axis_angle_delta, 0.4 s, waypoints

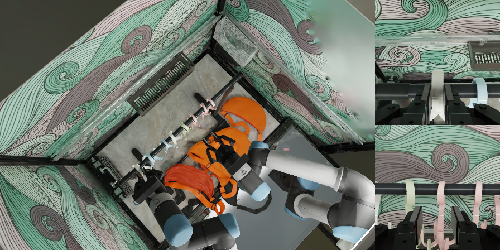R 491 -31 676, 100 -1 0, -1 -100 1, 30. L 566 247 733, 74 -1 -68, -2 -100 -1, 12. Camera 470 107 1645, 12 -11 -99, -69 -72 0

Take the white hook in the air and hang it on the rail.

right position: 0.0 0.0 0.0; rotation: 0.20 0.87 -0.45 0.1; gripper: 3.0
left position: 0.6 0.1 -2.5; rotation: -0.23 -0.68 0.69 0.1; gripper: 0.0
